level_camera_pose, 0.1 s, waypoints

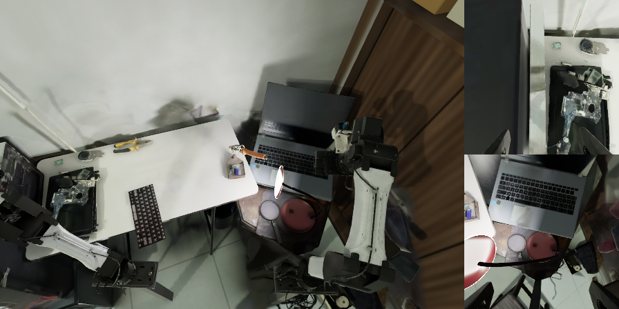R 315 647 410, -1 89 47, 100 3 -3, 95. L -745 685 383, -18 84 52, 94 -2 35, 66. Camera 948, 1 82 57, 100 -1 0
R579662353499589547600503497095 L314671346482584552594498535066

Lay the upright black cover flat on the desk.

L311671347481582554594499533067
